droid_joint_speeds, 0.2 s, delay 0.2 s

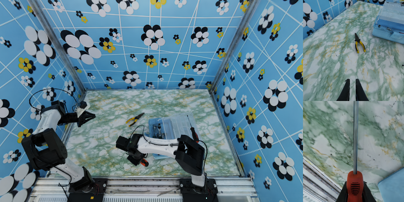R joints 70 108 80 -59 2 14, 130 30 72, 5 3 -100, 82 -58 2, 21. L joints 28 95 74 -63 60 84, 342 314 195, 42 -75 -51, -86 -50 2, 11. Camera -114 -53 901, 63 1 -77, 1 -100 -1

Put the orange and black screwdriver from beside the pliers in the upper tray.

[-0.56, -0.54, -0.16, -0.28, 0.01, 0.00, 1.00, 0.00, 0.00, 0.00, 0.00, 0.00, 0.00, 0.89]
